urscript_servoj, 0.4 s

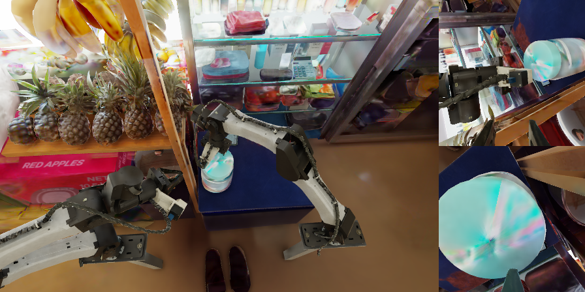R joints 50 140 127 -69 0 -97, 328 15 677, 8 10 -99, 54 83 13, 0. L joints -61 42 33 -21 -7 88, 159 133 825, 53 -69 -49, -28 41 -87, 33. Camera -135 11 1463, 53 -2 -85, -6 -100 -1
servoj([0.8664, 2.4480, 2.2129, -1.2087, -0.0021, -1.6995]) # right
rq_move(255) # right
servoj([-1.0577, 0.7349, 0.5819, -0.3657, -0.1273, 1.5324]) # left
rq_move(165) # left

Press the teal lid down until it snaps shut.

servoj([0.8741, 2.5568, 2.3454, -1.3710, 0.0007, -1.6980]) # right
rq_move(164) # left
